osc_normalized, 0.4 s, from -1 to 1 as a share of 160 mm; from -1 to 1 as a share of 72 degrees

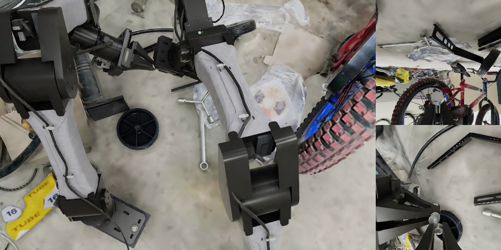R 361 221 164, -1 56 -83, 33 -78 -53, 12. L 354 251 138, 24 -80 -55, 96 29 -2, 7. Camera 90 17 851, 23 11 -97, 45 -89 0

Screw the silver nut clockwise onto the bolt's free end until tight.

[0.000, 0.000, 0.000, 0.000, 0.000, 0.000, 1.00, -0.017, 0.004, -0.006, -0.002, 0.006, 0.001, 1.00]
